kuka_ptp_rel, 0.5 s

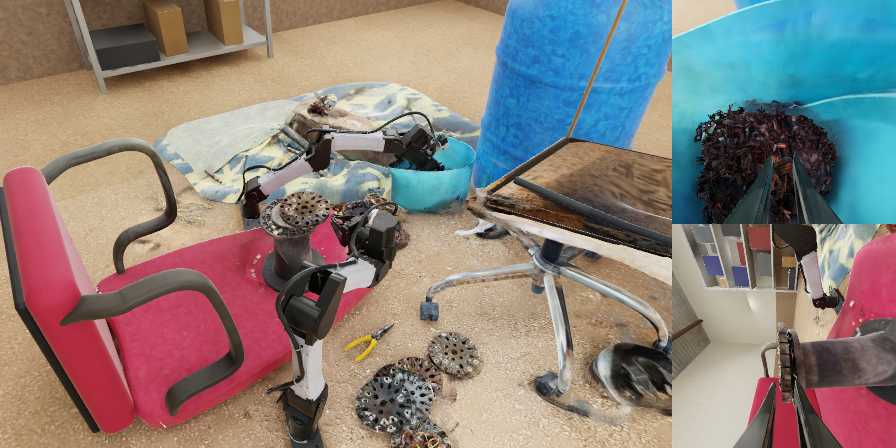R joints 42 93 61 29 -74 85, 186 -39 311, -44 90 -1, 3 1 -100, 17. L joints -9 151 147 -35 -13 -10, 681 350 145, 78 12 -62, 13 -99 -2, 19. Camera -88 -1002 1112, 21 75 -63, 96 -27 0

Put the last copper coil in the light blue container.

R: PTP_REL {A1 0.03, A2 0.12, A3 0.13, A4 -0.02, A5 0.03, A6 0.00}
R: GRIP(17.0)
L: PTP_REL {A1 0.12, A2 2.24, A3 2.19, A4 -0.91, A5 0.30, A6 0.13}
L: GRIP(0.0)
